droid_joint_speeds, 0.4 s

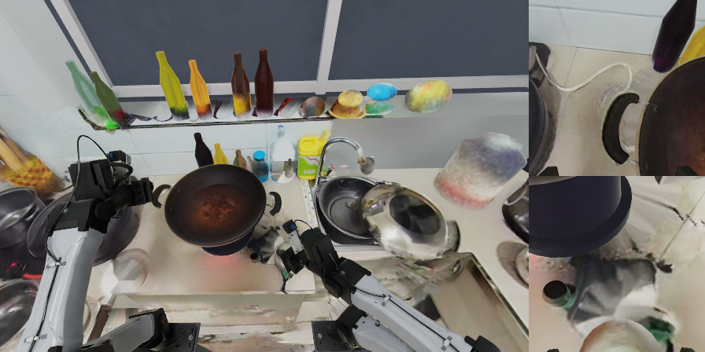R joints 37 47 27 -17 0 0, 226 -108 130, 63 48 -61, 60 -80 0, 70. L joints 10 65 79 -50 1 0, 324 335 326, 80 12 -59, 16 -99 1, 70. Camera -104 -49 812, 69 1 -72, -1 -100 -3

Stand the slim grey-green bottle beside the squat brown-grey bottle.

[-0.01, 0.02, -0.02, 0.06, -0.01, 0.00, 0.23, 0.00, 0.00, 0.00, 0.00, 0.00, 0.00, 0.24]
